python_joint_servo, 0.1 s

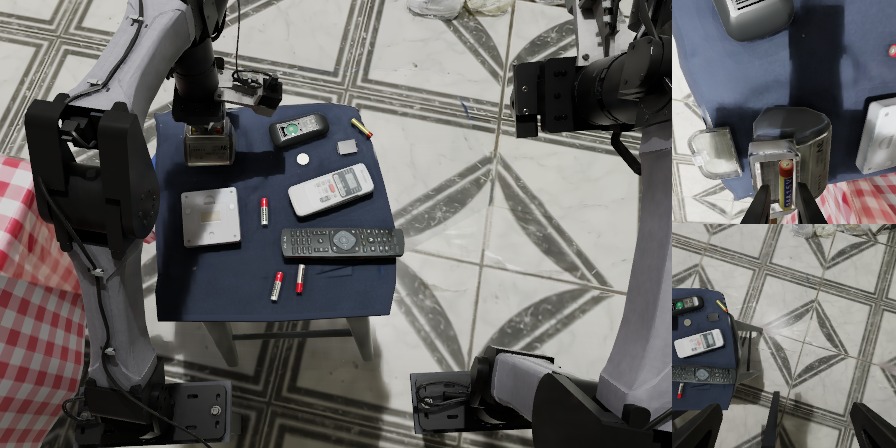R joints -12 76 99 -84 -6 -13, 277 -269 310, 50 1 -86, 4 -100 1, 92. L joints -12 128 113 -79 -3 79, 412 157 71, -6 8 -100, -100 1 6, 20. Camera -43 -28 814, 36 0 -93, -4 -100 -1
right.servo_j([-0.211, 1.321, 1.735, -1.458, -0.102, -0.221])
right.gripper.move(0.092)
left.servo_j([-0.205, 2.233, 1.980, -1.381, -0.048, 1.370])
left.gripper.move(0.020)

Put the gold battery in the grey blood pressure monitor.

left.servo_j([-0.205, 2.236, 1.985, -1.394, -0.052, 1.370])
left.gripper.move(0.019)
